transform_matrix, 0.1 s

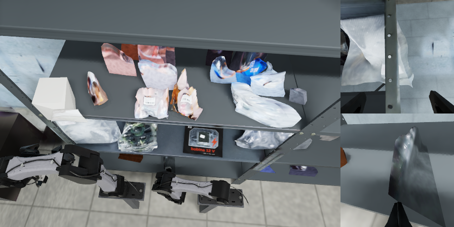R 192 37 21, 88 25 -40, 23 -97 -8, 0. L 107 515 598, 83 1 -56, 1 100 4, 92. Camera -179 15 1444, 50 1 -87, 6 -100 2
right matrix: 0.410 0.234 0.882 0.192 0.023 -0.969 0.247 0.037 0.912 -0.081 -0.402 0.021; gripper: 0.000
left matrix: -0.559 0.007 0.829 0.107 0.033 0.999 0.014 0.515 -0.829 0.036 -0.559 0.598; gripper: 0.092

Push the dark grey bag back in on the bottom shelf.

right matrix: 0.408 0.228 0.884 0.196 0.022 -0.970 0.241 0.037 0.913 -0.079 -0.401 0.021
left matrix: -0.558 0.006 0.830 0.107 0.033 0.999 0.014 0.515 -0.829 0.035 -0.558 0.598
